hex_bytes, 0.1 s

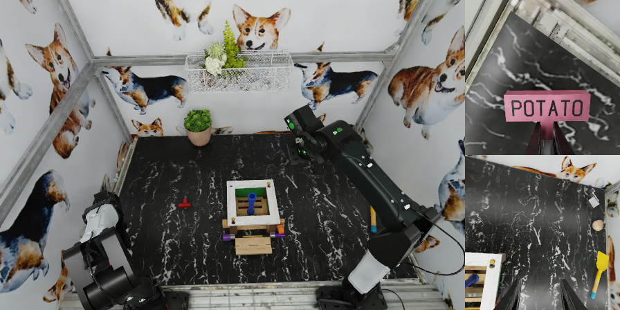R 215 586 501, 11 81 58, 97 -20 10, 42. L -405 834 285, -24 96 -12, -57 -4 82, 12. Camera 891, -1 76 64, 100 1 0

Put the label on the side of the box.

7FD7608238B48127D29C57B37FD7CD78B822889FFF
